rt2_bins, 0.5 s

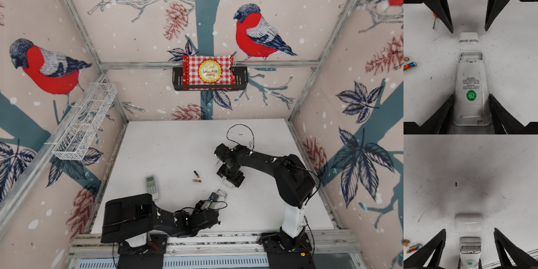R 271 -90 34, -1 0 -100, -60 -80 1, 80. L 146 6 16, 59 -48 -65, -63 -78 -1, 58. Camera -117 55 875, 64 -1 -77, -1 -100 0

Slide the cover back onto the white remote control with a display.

0 128 128 120 128 128 128 36 128 128 128 128 128 128 146
